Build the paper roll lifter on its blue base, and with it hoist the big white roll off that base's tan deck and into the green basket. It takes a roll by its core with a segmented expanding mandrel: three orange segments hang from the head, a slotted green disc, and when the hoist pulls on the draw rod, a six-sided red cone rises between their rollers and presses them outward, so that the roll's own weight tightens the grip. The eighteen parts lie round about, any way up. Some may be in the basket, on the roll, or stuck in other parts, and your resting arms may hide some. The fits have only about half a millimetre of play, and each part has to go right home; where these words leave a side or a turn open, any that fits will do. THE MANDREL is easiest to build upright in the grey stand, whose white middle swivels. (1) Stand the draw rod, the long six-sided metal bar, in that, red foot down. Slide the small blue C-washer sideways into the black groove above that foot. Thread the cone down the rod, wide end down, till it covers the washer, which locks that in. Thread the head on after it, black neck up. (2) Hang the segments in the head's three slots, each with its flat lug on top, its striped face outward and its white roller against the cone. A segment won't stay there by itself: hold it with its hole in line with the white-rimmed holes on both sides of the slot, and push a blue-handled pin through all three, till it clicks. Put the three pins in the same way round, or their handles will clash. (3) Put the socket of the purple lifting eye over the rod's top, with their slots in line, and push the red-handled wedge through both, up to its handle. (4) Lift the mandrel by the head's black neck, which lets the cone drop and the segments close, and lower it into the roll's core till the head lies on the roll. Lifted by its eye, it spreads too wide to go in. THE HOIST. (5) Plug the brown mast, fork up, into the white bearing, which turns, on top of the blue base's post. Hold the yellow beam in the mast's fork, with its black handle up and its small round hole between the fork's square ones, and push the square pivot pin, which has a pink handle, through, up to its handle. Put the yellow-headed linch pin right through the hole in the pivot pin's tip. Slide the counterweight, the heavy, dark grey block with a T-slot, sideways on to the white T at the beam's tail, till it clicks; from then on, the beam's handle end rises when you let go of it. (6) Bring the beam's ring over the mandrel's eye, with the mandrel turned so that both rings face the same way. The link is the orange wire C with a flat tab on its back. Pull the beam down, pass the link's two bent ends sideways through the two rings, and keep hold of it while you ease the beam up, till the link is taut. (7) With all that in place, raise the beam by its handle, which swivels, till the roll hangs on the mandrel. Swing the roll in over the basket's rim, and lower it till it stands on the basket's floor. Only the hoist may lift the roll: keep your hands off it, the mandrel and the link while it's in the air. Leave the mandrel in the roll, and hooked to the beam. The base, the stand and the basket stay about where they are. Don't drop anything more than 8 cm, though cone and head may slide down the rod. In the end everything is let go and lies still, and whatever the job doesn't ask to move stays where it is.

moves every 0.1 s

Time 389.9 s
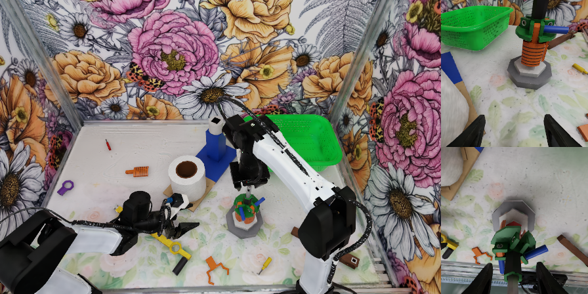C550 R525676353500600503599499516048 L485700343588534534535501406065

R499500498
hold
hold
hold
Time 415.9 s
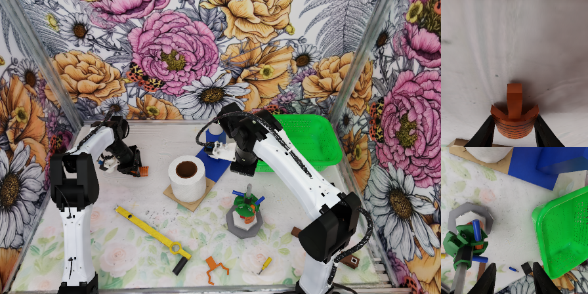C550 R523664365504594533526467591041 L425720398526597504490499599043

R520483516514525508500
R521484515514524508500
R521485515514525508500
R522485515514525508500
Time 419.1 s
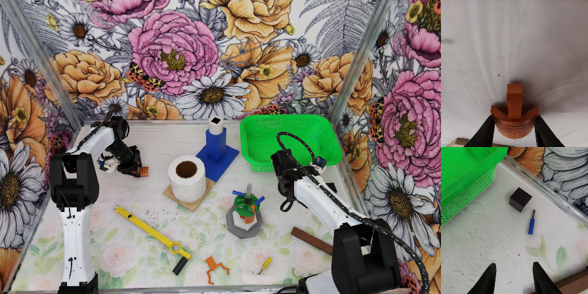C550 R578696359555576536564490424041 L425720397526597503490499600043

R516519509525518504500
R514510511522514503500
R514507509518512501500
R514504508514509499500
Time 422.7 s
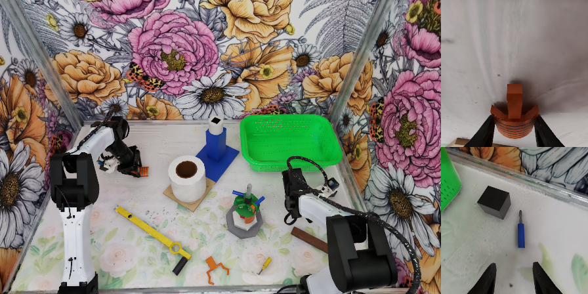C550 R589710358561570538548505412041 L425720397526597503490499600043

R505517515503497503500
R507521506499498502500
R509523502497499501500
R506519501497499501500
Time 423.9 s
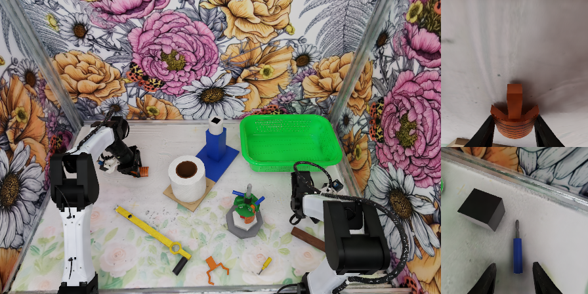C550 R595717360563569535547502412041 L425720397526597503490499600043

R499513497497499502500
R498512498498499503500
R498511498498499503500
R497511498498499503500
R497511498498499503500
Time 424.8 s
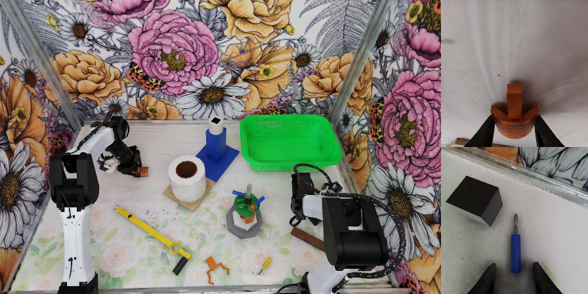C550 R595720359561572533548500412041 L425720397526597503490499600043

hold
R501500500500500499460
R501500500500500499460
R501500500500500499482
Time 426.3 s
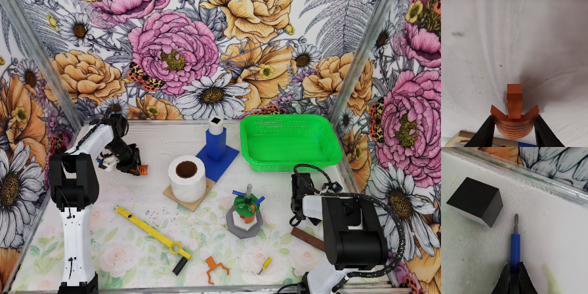C550 R595720359561571534548501412010 L425716397526597503490500600043

R500503496 L505470492498502497490
R500503496 L507469491499502497490
R500502496 L507464491500503497490
R499502497 L508462489501504497490
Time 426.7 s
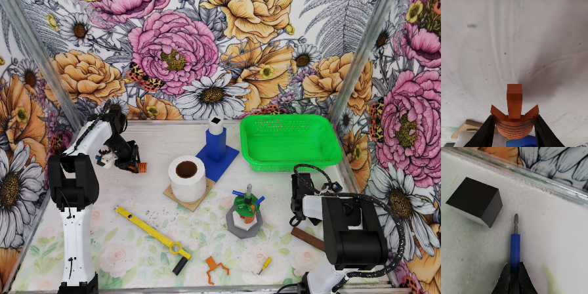C550 R595720359562571534548500412010 L426712397526596501491501600043

R499502497 L509454486502505497490
R499502497 L511447485504506497490
R500502497 L513440482506508496490
R500502497 L515438480507510496490
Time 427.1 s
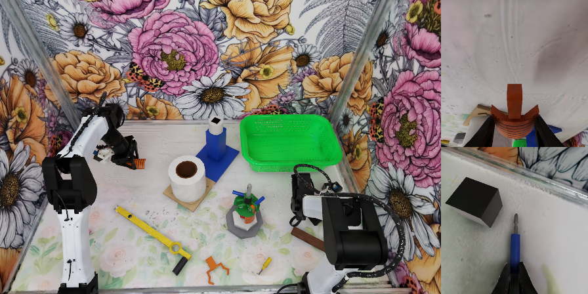C550 R596720359562571534548500412010 L427701394527596503497498600043

R499502497 L513448482505508496490
R499502497 L514449487509510496490
R499502497 L516449491513511496490
R500502498 L516451493514511496490
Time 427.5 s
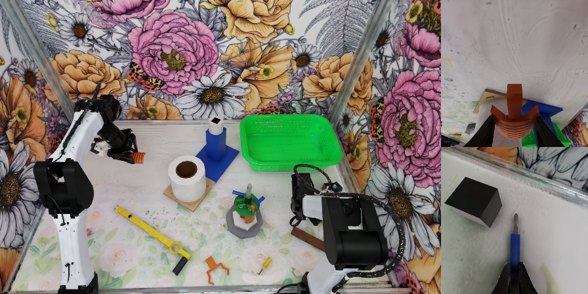C550 R596720359562571534548500412010 L429689392529595509505489599043

R499502498 L522450489516515496490
R499502498 L526454486516519496490
R499502498 L530459484517523497490
R500502498 L531463486518524497490
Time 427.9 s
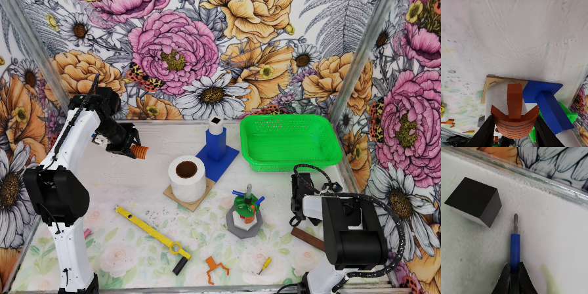C550 R596721359562571533547500412010 L434678389531594516519477596043

R499503493496499501491 L531467488520525497490
R499503489493499501491 L531470491521525497490
R499494494495499501491 L531471492521525497490
R499484501498499501491 L531472494522525497490
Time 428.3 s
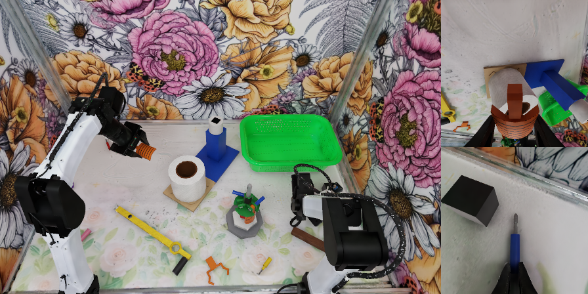C550 R596720358562572532547498412010 L443672385536591522540464584043

R500478502499500500491 L531473494522525496490
R502472505502501498491 L530474493523525497490
R500467509505501498491 L530474493523525497490
R498462514507500498491 L531474493524525497490
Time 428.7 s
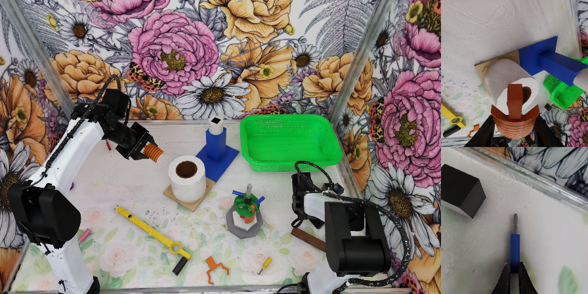C550 R596719353562575524547489412010 L450669382542587526557452566043

R498459514508500498491 L531475493524524496490
R496458512507500498491 L530476492525524496490
R494457507506499497491 L530476492525524496490
R492455503504499497491 L530474492526524496490
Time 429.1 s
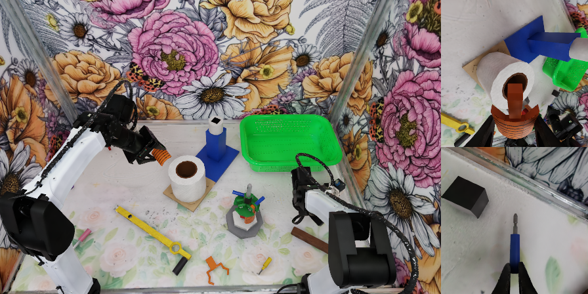C550 R594711351561576523548487413010 L458667377549582531571442541043

R491450497503499496491 L530474492526524496490
R490446493502499496491 L530475491526524496490
R495455496504500496491 L523477494522518496490
R495455493505500496491 L521477495521517496490
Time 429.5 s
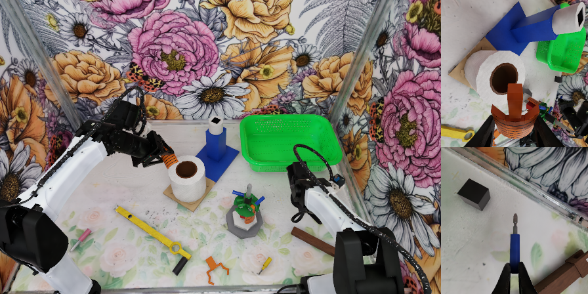C550 R590701347561577521550483415010 L465666374555577533576438517043

R494453491505499495491 L520477495521516496490
R492450493507498495491 L521478494520516496490
R488447495510497496491 L522478492521517495490
R485448493511496497491 L522477491522517495490
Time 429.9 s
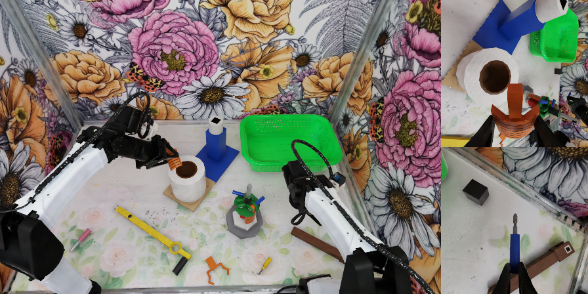C550 R585691342560576523554482418010 L469665371559573534578437500043

R483451493511495497491 L521477491522517495490
R477456494512491498491 L522476491523517495490
R472461493512488499491 L523476491523518495490
R472467495512488500491 L521478492522516495490
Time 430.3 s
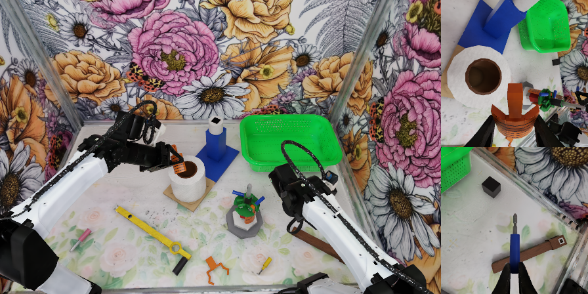C550 R576682337556576533565484425010 L473665367564569535576438481043

R471475493510487500491 L523477491524517494490
R470482490509485499491 L523478489525518494490
R477486493508488499491 L521477491523516494490
R476489492508487500491 L522475490525517494490
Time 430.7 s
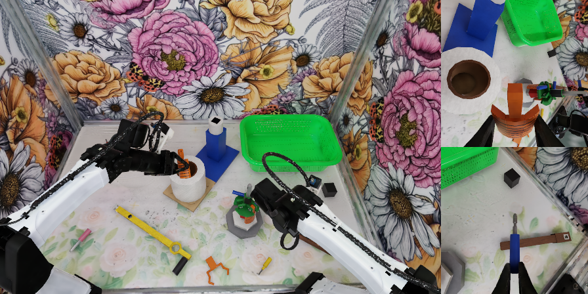C550 R566680333549576543577485438010 L477666364568565534573442464043

R474491490508485500491 L524476489527519493490
R467494487508480500491 L526478485529521493490
R467495485508479501491 L527478484531521493490
R471497485508480501491 L527477485532521492490
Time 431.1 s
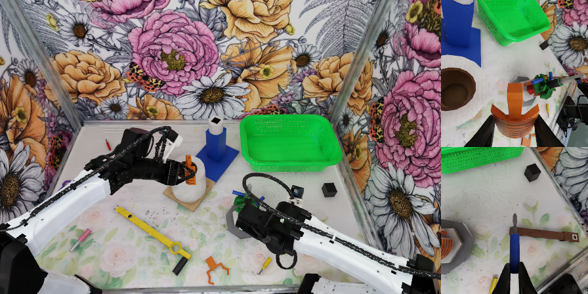C550 R555682325538575554590483459010 L483667359575558533564451441043

R472498485508480502491 L527476485534521491490
R474498485508479502491 L528476486535521490490
R473498486508478503491 L528476486535520490490
R470498487509478505491 L529476488536519489490
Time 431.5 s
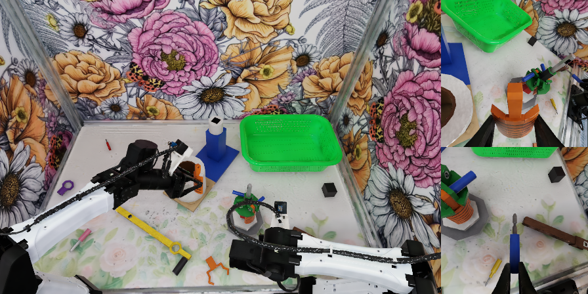C550 R547684317525574563597481485010 L489670354581550530551465421043

R465499487509477506491 L529476489537518488490
R461499489508477507491 L530481493539516487490
R457500490507476508491 L531485495540514487490
R460498497507481507491 L529496497533512488490
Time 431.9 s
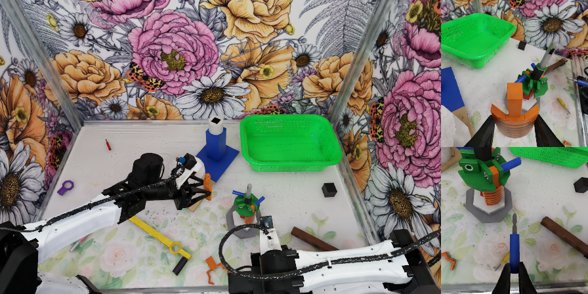C550 R538687312507573568598482509010 L497674350588538529537485408043

R464497503507484505491 L526506499525510491490
R466495507506487504491 L522513499520508493490
R471494507506490504491 L518504499517506493490
R474492511506492504491 L517505497515506493490
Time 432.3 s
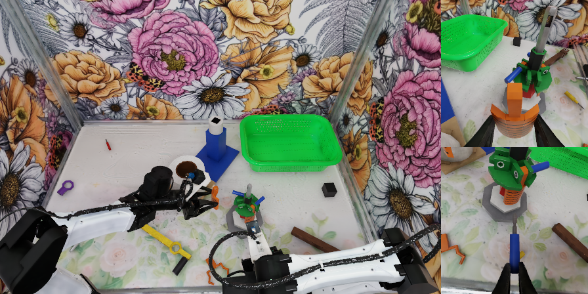C550 R533689311502572569596479520010 L501685348590536526530494405043

R476491516506493503491 L516508497513505493490
R478490516506494503491 L514507497511504494490
R478490517507494503491 L513512495509504495490
R478489517507494504491 L512508496509503494490
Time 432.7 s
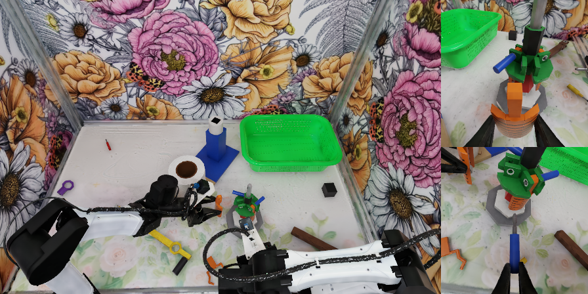C550 R530689314501571570594475523010 L504694346590536523526496404043

R480489515506496505491 L511502497509503494490
R481490513505496505491 L510502497507502495490
R482491512504496506491 L510498498507502496490
R482491511504497506491 L509500498506501497490
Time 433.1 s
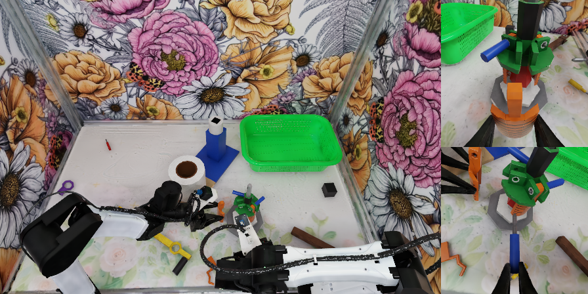C550 R528689317501571570593474525010 L506700345590537522525496403043

R483491510503497507491 L508502498505501498490
R483491508503497507491 L507500499505501497490
R487492509503498506491 L509494500506502496490
R489492509503499506491 L511490500506502495490
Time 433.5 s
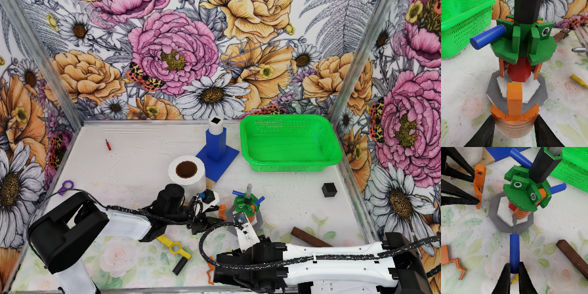C550 R527690319501571570593473526010 L506704344589540521525496403043

R492492510502500505491 L514486500507503494490
R492492510502500505491 L516484501507503494490
R492492510503500505491 L517482503507503493490
R490492508503499506491 L516480505508502493490
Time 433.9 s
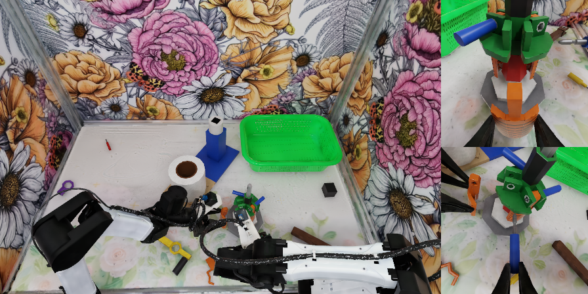C550 R529690321504571570592471524010 L508705343589541520523495403043

R489492506503499506491 L514479506508502493490
R488491505503499507491 L512479506508501493490
R487491504503499508491 L511480506507501493490
R487491504503499508491 L510480505507501493490
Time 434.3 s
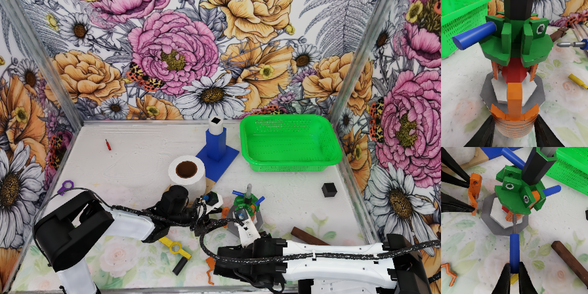C550 R529690321504571570592470524010 L509705343589540520523496403043

R487491504503499508491 L510480505507502493490
R489491504503499507491 L509482505507501494490
R492492504502500506491 L507486503505501495490
R494493503502500504491 L504492501503501497490
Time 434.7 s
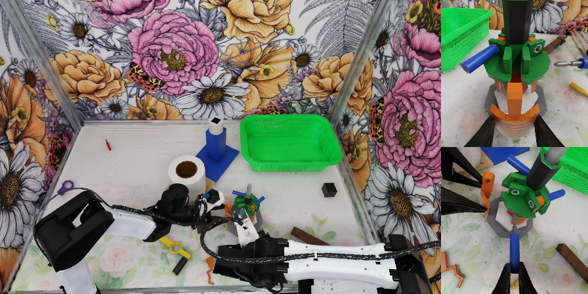C550 R527689322501570571593474525010 L511700344591535521522500403043

R496494502 L501497500
R497495501
R498496501
R500497501
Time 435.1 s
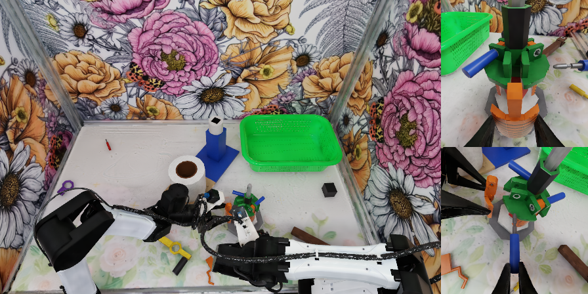C550 R526688322499570571594476525010 L511700344592533521522501403043

R501498501
hold
hold
hold
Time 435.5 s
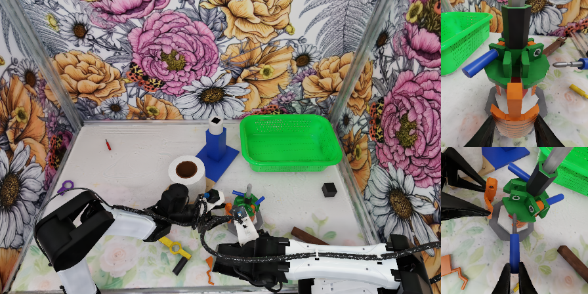C550 R526688322499570572594476524010 L511700344592533521522501403043

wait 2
R499500501 L502502500
R498500503501500501491 L505503501
R497500504 L506503501
R497501504 L506501500
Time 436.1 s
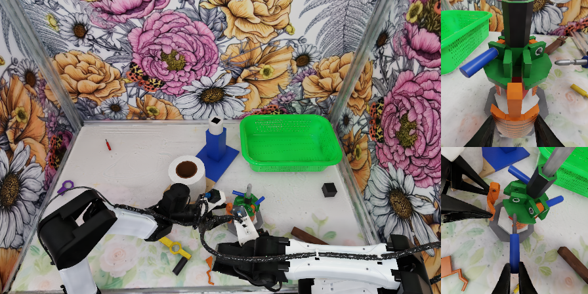C550 R526687323499569572594476524010 L512701345592534521522501402043

R498502504501501501491 L505499499
R498502504 L505498500
R499503504 L504499501
R499504504500501499491 L503500501
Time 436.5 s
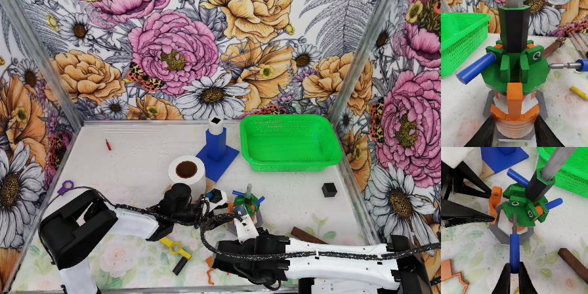C550 R526687324499569573594477523010 L513700344592533520521501402043

R499504503 L502501500
R499504501 L501501500
R499504501 L501501500
R498503501
R499503501
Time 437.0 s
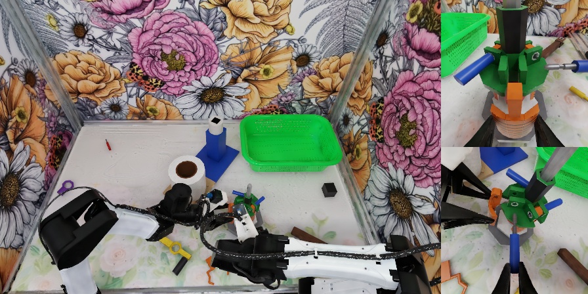C550 R525687324500569573594476523010 L514700344592533520521501402043

R499503501 L501501502
R500502500 L500501502
R500502500 L500502501
R501502500 L499502500
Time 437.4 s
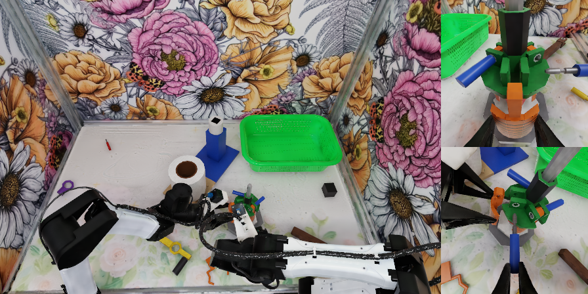C550 R525688324500569573594476523010 L514700345592533521522502402043

R501502499 L499502500
R501502499 L499502499
R501502499 L499502499
R501502499 L499502499
R501502499
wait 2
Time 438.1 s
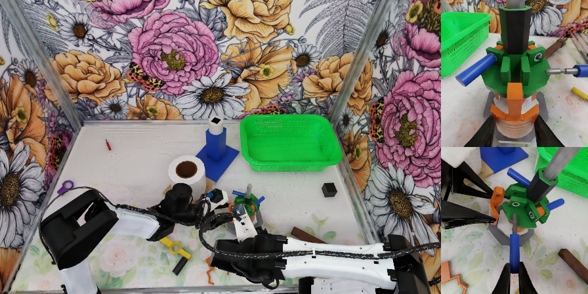C550 R525688324500569573594476523010 L514700345592533521522501402043

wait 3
R500500501 L502501500
R499500502 L504502501
R498500503500501501491 L506502501
R498500503 L508499502
R497499504 L509495504
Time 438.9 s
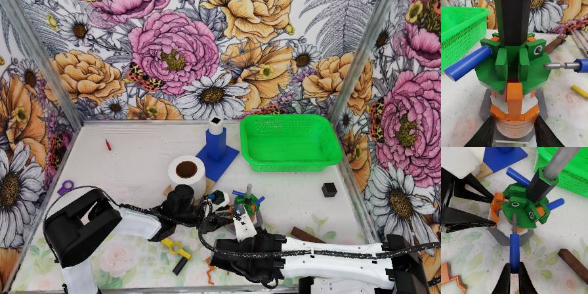C550 R525688325501569573594476522010 L515702344591535520522500402043

R497499503 L510493505
R497499503 L510494504502500498490
R497499503 L509495503
R498499503 L508495503
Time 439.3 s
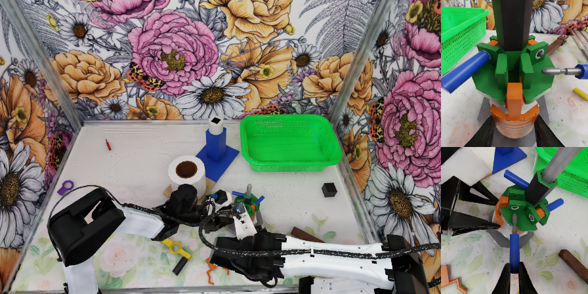C550 R525688326501568573595476521010 L517703345591535520521500402043

R498500503 L508493504
R498500502 L509492504
R498500501 L508492504
R498499501 L508492504
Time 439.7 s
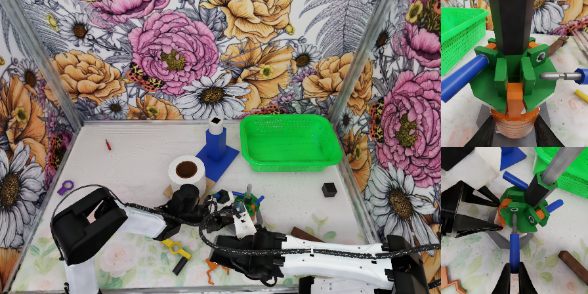C550 R525688326501568573595476521010 L518702345592535520521500402043

R498499501 L508492503
L507492503
L505493503
L504493502
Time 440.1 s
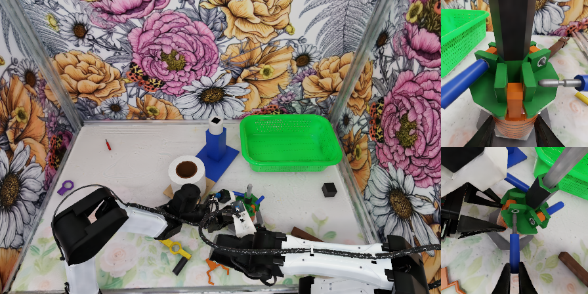C550 R525688327501568573594475522010 L519702345592535520522500402043

L504494502
L504494502
L503494502
L502496502
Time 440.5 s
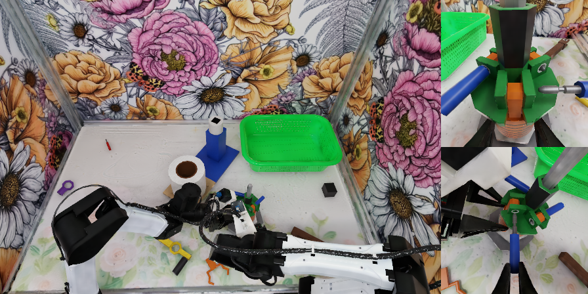C550 R525688327500568573595476522010 L520701346592534521521501402043

L501498501
hold
hold
hold
